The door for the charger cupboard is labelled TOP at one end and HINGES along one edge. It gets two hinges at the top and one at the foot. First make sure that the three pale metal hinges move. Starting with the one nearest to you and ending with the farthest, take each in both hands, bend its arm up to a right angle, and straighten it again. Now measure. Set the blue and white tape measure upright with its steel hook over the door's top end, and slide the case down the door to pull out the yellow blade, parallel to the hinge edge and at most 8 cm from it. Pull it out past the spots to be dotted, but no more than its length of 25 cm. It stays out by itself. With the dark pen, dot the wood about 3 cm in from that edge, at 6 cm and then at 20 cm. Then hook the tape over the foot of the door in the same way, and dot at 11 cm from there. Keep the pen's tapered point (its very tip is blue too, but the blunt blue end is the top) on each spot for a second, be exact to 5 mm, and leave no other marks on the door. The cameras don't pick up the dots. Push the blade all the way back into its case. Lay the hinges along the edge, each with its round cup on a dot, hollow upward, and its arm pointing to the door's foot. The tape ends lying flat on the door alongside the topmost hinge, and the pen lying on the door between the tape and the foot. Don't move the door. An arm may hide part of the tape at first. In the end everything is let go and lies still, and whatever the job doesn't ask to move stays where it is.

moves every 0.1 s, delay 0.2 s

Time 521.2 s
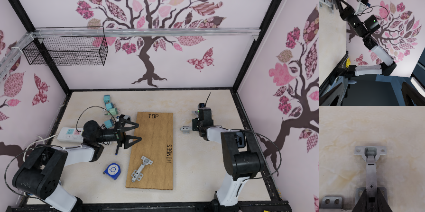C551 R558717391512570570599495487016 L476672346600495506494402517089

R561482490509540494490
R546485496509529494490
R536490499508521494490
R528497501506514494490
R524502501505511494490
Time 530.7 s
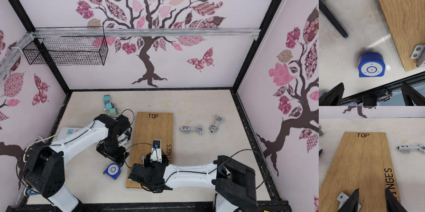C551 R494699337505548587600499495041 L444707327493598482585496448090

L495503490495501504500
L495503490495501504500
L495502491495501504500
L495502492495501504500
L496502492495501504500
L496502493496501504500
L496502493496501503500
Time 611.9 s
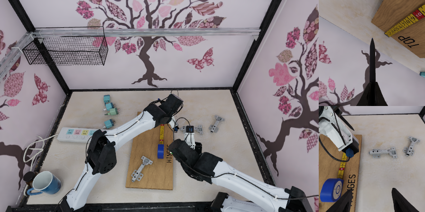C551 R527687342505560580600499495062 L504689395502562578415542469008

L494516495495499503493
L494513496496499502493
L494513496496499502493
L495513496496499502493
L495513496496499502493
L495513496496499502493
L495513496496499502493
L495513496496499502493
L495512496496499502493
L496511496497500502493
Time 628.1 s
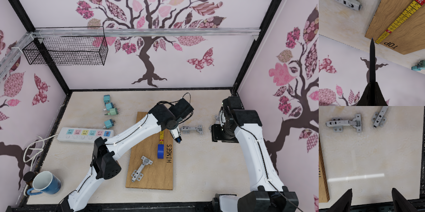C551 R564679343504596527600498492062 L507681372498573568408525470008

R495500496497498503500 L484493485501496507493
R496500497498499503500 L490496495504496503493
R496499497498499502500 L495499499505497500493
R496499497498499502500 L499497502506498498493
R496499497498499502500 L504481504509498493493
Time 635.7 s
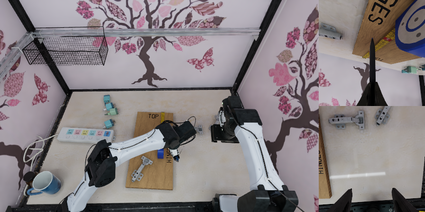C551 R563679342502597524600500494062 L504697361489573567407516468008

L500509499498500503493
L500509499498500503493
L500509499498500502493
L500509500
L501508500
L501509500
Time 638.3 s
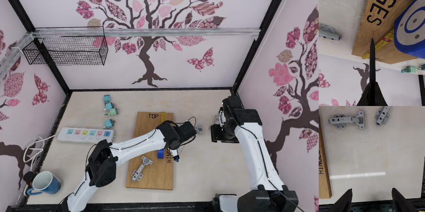C551 R563679342502597524600500494062 L504698361488574567407514467008

L500505500
L500509500499500502493
L500513500498500503493
L500517500498500504493
L500518500498500504493
L500514500498500503493
L500509500
L500508500
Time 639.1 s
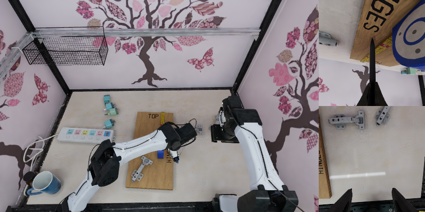C551 R563679342502597524600500494062 L504702361486574566406511467008

L500508499
L500508499
L500508499
L500508500
L500508499
L500507500
L500507500
L500507499
L500507499
L500507500
L500507500
L500507499
L500507499
L500507499
L500507499
L500508499
L500508499
L500508500
L500508499
L500508499
L500508500
L500507500
L500508499
L500508500
L500507499
L500508499
L500507500
L500508500
L500507499
L500507499
L500507500
L500507499
L500508500
L500508500
L500507499
L500508499
L500508500
L500507499
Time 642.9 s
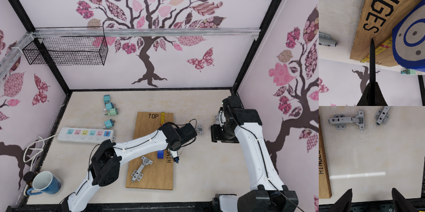C551 R563679342502597524600500494062 L504702361486574566406511467008

L500507499
L500508499
L500508500
L500507500
L500507499
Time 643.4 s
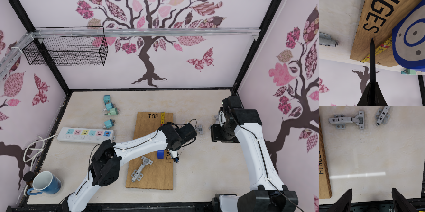C551 R563679342502597524600500494062 L504702361486574566406511467008

L500507499
L500507499
L500509500
L500509499
L500510499
L500511499498501502493
L500511499
L500510499
L500511499
L500511499
L500510499
L500510499
L500510499
L500511499
L500511499
L500510499
L500510500
L500510499
L500510499
L500510499
L500510499
L500511499
L500510499
L500510500
L500510499
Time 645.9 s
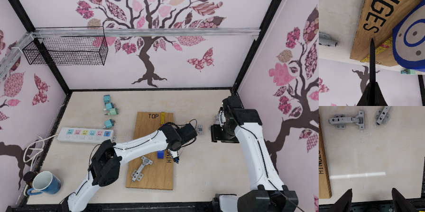C551 R563679342502597524600500494062 L504702361485574566406511467008

L501510499
L501510498
L500482498501501495493
L500455497504501490493
L499445497505501488493
L497434497506501486493
L495435497507500486493
L495442497507500488493
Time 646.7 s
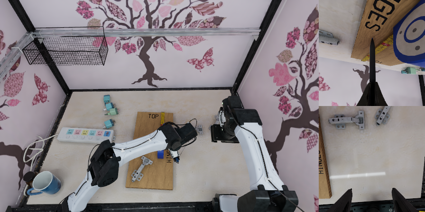C551 R563679342502597524600500494062 L505697361489574567406515468008

R497501501 L495454496505500491493
R494501503 L495463496504500494493
R480505510499500501500 L493454491503501495493
R465508517 L491441486503501494493
R446511522499502501500 L487428470504503493493
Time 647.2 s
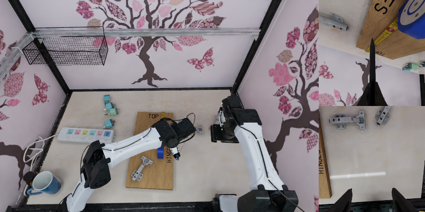C551 R561680342501597523600500495062 L504689360492572569407520468008

R436511524501504500500 L481422455504505492493
R430512520502506499500 L470430440503506492493
R429513515503508499500 L462444434503506493493
R429514507504509499500 L453466435502506496493
R430514501505510500500 L451479439502505496493
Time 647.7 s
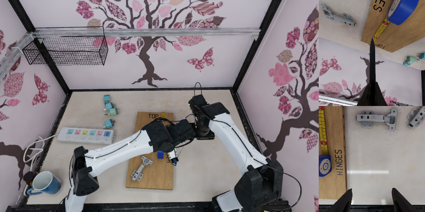C551 R533687348500598518600500502062 L499670343501572570406524477008

R432514494506509500500 L449496447502504496493
R434514490507509500500 L450508454503504494493
R446511490507509500500 L457514467504503493493
R458509491506509501500 L468515477504502492493
R478507499506509501500 L484505489505499491493
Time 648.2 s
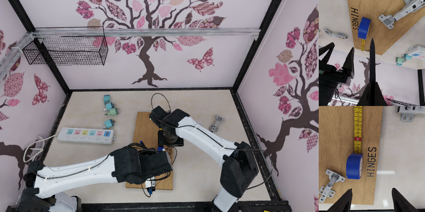C551 R504695342501598520600498501062 L480675319506574567403520487008

R490507504505507501500 L493500496504498492493
R498509509504505500500 L498492501504498492493
R501515509503504499500 L497489503504498493493
R503516507502503497500 L496488502504498494493
R504514504502502497500 L495487502504498494493
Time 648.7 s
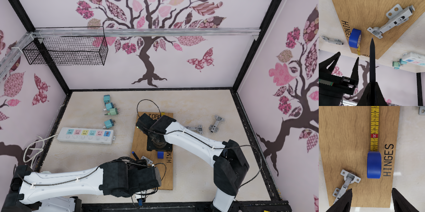C551 R497697341499597523600502496062 L477680316509574567403522489008

R504509504502502497500 L495488502504498495493
R505506503502502497500 L495488502504499495493
R505505503502502497500 L495488502504499495493
R505505503501502497500 L495488502504499495493
R506505502501502497500 L494488502504499495493
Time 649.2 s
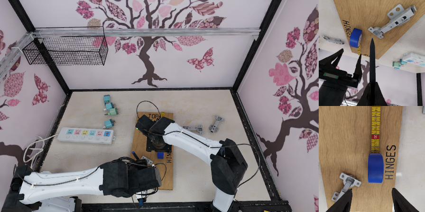C551 R496699342500597523600501496062 L477680316509573567403523488008

R505505502501502497500 L494487502504499495493
R505505502501502497500 L494487502504499495493
R505505502501502497500 L494487502504499495493
R505505502501501497500 L494487502504499495493
R505504502501501497500 L494487502504499495493
R505504502501501497500 L494486502504499495493
R505504502501501497500 L494486502504499495493
R505505502501501497500 L495488502503499496493
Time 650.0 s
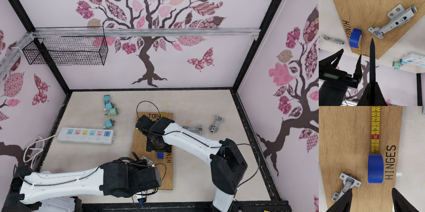C551 R496699342500597523600501495062 L477680316509573568403523488008

R505504502501501497500 L497492501502499497493
R505504502501501498500 L497493501502499497493
R505504502 L497493501502499497493
R505504501 L497493501502499497493
R505504501 L497493501502499497493
R505503501 L497493501502499497493
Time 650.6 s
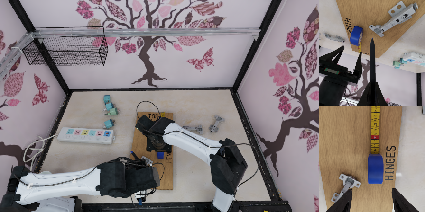C551 R496700342500597524600501495062 L476679316510572568404525488008

R505503501 L497494501502499498493
R505503501 L498496501
R505503501 L499498501
R505502501
R504502501
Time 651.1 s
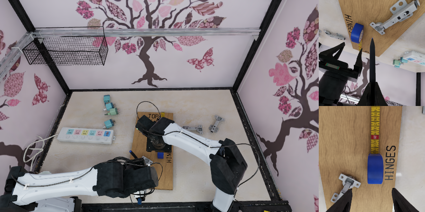C551 R496700342500597524600501495062 L476677317511571570404527488008

R504502501
R504502502
R504502502
R507506503
R509510504
R509510504
R507505504
R504511506
R504520507501501499500
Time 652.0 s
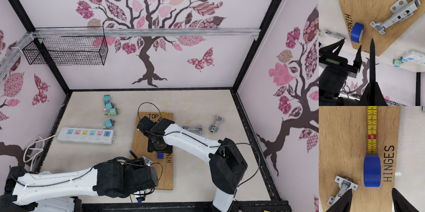C551 R498702342501597523600500494062 L475677317511571570405527488008

R503530508
R500534510
R498532510
R499529511
R501520510
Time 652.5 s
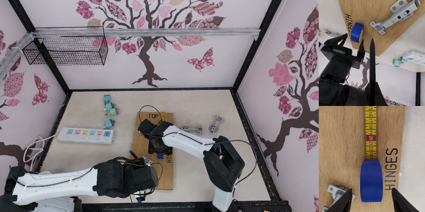C551 R498712344502597522600499493062 L475677317511571570405527488008

R501514508
R502508505
R502505503
R504505501
R505505501
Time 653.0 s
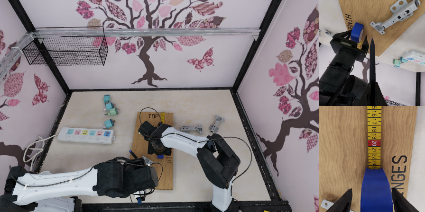C551 R497716346501597524600501493062 L475677317511571570405527488008

R505505501
R505505500
R505505500
R505505500
R505505500
R505505500
R505504500
R505504500
R505504501
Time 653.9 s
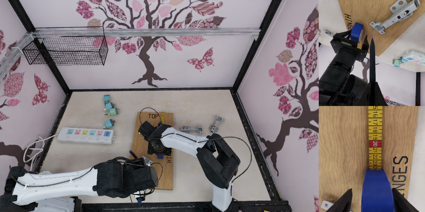C551 R497717346501597524600501493062 L475677317511571570404527488008

R504503501
R504503501
R504503501
R504503501
R504503501
R504503501
R503503500
R502502500
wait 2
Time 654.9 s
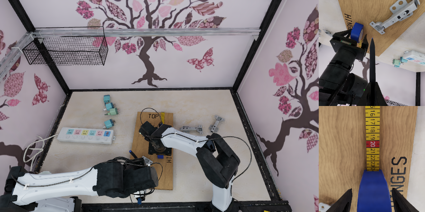C551 R498718346502597524600500493062 L475677317511571570404527488008

hold
R501500500501500500460
R501500500501500500460
R500499500500500500460
R500499500500500500471
R500499500500500500471
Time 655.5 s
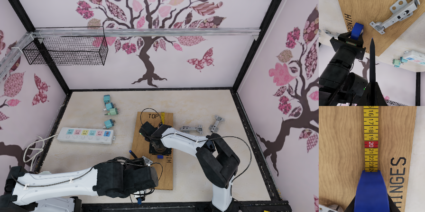C551 R498718346502597524600500493030 L475677317511571570404527488008

R500499500500500500471
R500499500
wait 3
R500494501
R500490502
R500483505502500500490
R500476507505500500490
R499470509506500500490
R498466509506500501490
R496467508505498502490
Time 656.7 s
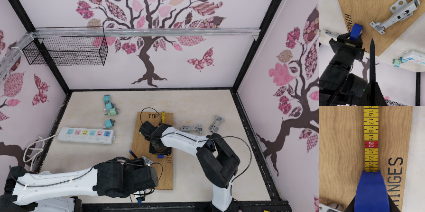C551 R499716347504597524600497493030 L475677317511571570404527488008

R496471505504497502490
R495471503502488502490
R492467503500481502490
R487467504499470503490
R483470503498462504490
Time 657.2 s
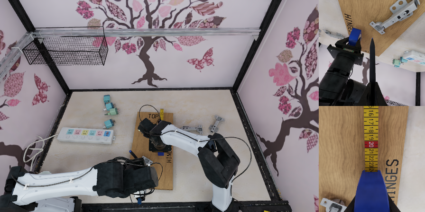C551 R499712348505597525600495502030 L475677317511571570404527488008

R483481500498461504490
R483490498498462505490
R484494498500471506490
R485498500501479506490
R488502499501487506490
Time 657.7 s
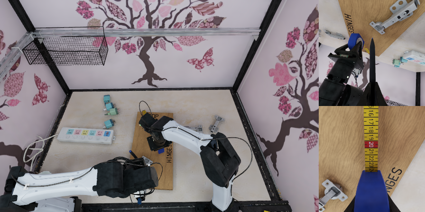C551 R495709349495598520591496542030 L475677317511571570404527488008

R490503500501492506490
R491506501501496506490
R491507502501498506490
R491509502501499506490
R491510503501499506490
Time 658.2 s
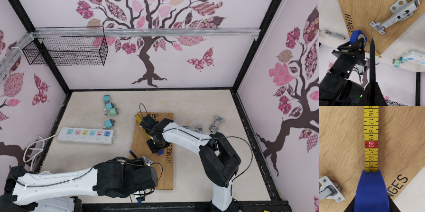C551 R495713348493598519586496551030 L475677317511571570404527488008

R491509502500499505490
R493508500499499504490
R494506499499499503490
R495504498499499503490
R494500499499500504490
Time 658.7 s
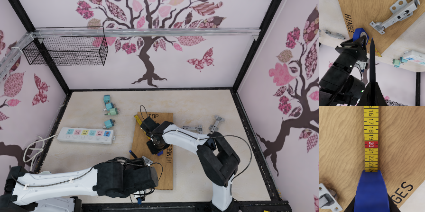C551 R494717349491597521586497551030 L475677317511571570404527488008

R494499499499500504490
R494498499499500504490
R494498499499500504490
R494498499499500504490
R494498499499500504490
R495498499499500503490
R496498500
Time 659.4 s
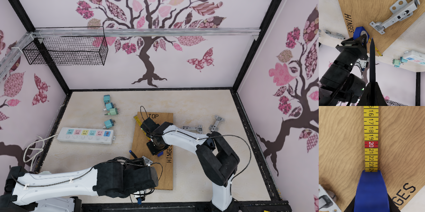C551 R493718349490597520586498551030 L475677317511571570404527488008

R498498500
R498498501
R498498501
R498498501
R498498501
R498498501
R499498501
R499498501
R499498501
R499498501
R499498501
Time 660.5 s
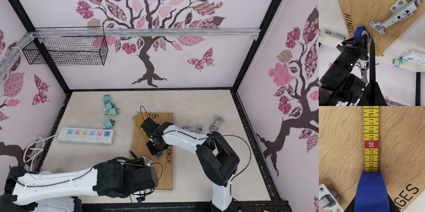C551 R493718349488597519586500551030 L475677317511571570404527488008

R499498501
R499498501
R499498501
R499498501
R499498501
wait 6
R500500500500499500533
R500500500500499500533
R500500500500499500527
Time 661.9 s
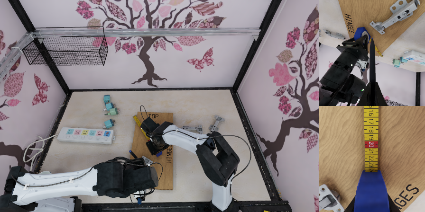C551 R492717349488597520586500551034 L475677317511571570404527488008

hold
R501501499
R501501499
R502497498
R503492497
R505472492
R508452488
R510432484
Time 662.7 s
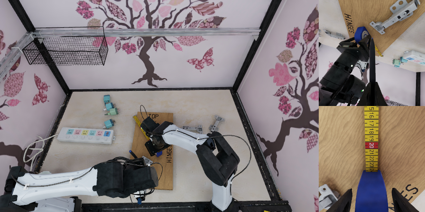C551 R492716349488597519586500551062 L475677317511571570404527488008

R513424480
R514443479
R516465478496501496500
R513489481494505495505
R509499485493509496505
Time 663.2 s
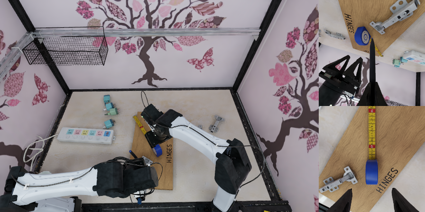C551 R493691348483596524586502551062 L475677317511571570404527488008

R504499491492519499517
R500499496491528501515
R498503498488536501518
R499507498486541501511
R501511497486545501505
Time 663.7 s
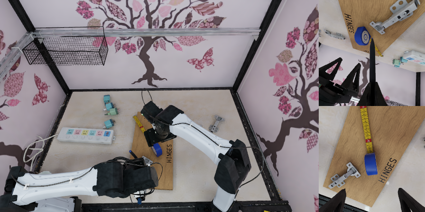C551 R494687347487597520595506530086 L475677317511571570404527488008

R502511496486546501500
R502512497487548500500
R502512498487549499500
R503513498487549498500
R504514498487549498500
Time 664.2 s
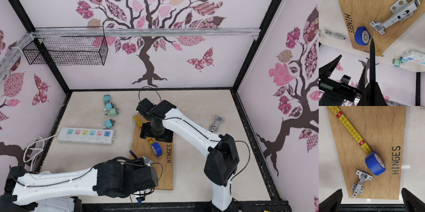C551 R492689348492599512596511475091 L475677317511571570404527488008

R505516497488549497500
R505518497489548496500
R505518496490541495500
R505517496491535495500
R506517495493524496500
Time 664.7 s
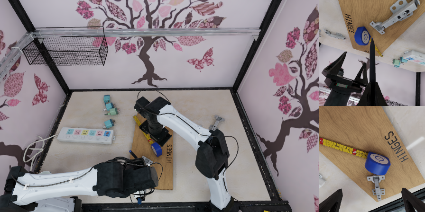C551 R491693350496600505568506427091 L475677317511571570404527488008

R507517494494515496500
R507519494495508496500
R508524493495505495500
R507523493496503495500
R506520494496502496500
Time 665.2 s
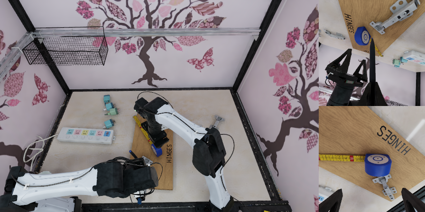C551 R491697350497600502552503415091 L475677317511571570404527488008

R506515495497501496500
R506512494497501496500
R507512494496501496500
R508512493496501496500
R508511493496501496500
